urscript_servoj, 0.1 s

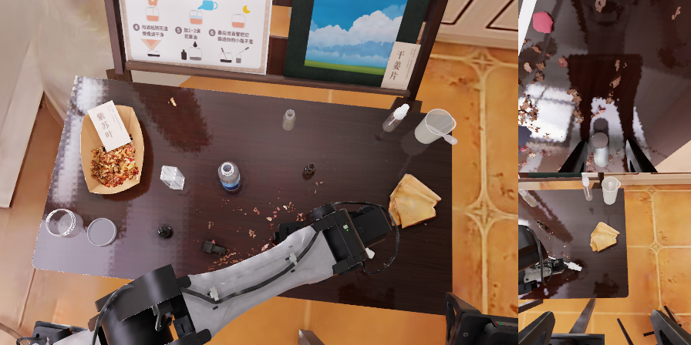R joints -53 59 76 -84 -27 -48, 178 -335 258, 56 2 -83, 1 -100 -1, 92. L joints -58 131 105 -73 -2 15, 216 -104 14, -6 17 -98, -96 -28 1, 37. Camera 179 -53 760, 24 3 -97, 14 -99 0
servoj([-0.9276, 1.0378, 1.3308, -1.4729, -0.4649, -0.8376]) # right
rq_move(0) # right
servoj([-1.0125, 2.2826, 1.8249, -1.2735, -0.0304, 0.2638]) # left
rq_move(151) # left

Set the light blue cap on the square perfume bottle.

servoj([-1.0122, 2.2867, 1.8323, -1.2733, -0.0350, 0.2630]) # left
rq_move(188) # left
